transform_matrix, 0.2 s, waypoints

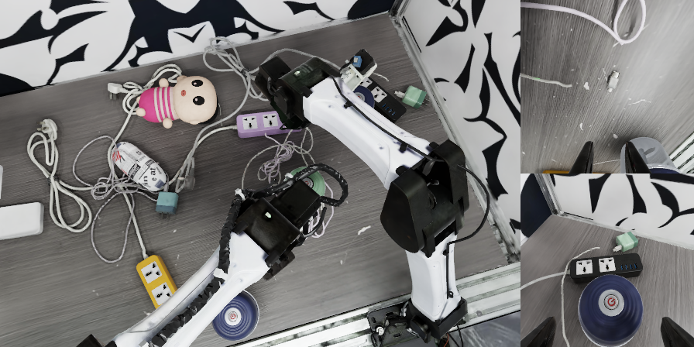R 457 -286 148, 28 -80 -53, -94 -34 1, 88. L 206 -28 88, -1 3 -100, -92 -38 0, 28. Camera 147 -4 772, 30 -9 -95, -26 -96 1
right matrix: 0.191 -0.940 0.282 0.457 -0.498 -0.340 -0.797 -0.286 0.846 0.012 -0.533 0.148; gripper: 0.088
left matrix: 0.383 -0.924 -0.008 0.206 -0.923 -0.384 0.030 -0.028 -0.031 -0.004 -1.000 0.088; gripper: 0.028

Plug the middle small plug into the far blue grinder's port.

right gripper: 0.090
left matrix: 0.231 -0.973 -0.003 0.209 -0.973 -0.231 0.011 -0.046 -0.012 0.001 -1.000 0.079
